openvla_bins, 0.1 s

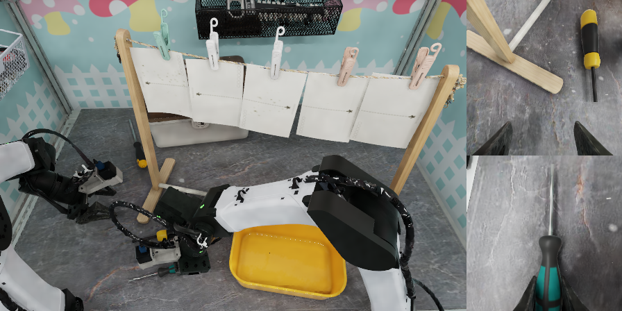R -122 256 685, -39 69 60, -27 -71 64, 24. L -299 118 734, 62 38 68, 28 70 -65, 66. Camera 698, 0 -67 -75

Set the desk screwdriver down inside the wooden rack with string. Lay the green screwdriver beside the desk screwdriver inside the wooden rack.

128 128 128 128 128 128 0 128 128 128 128 128 128 183
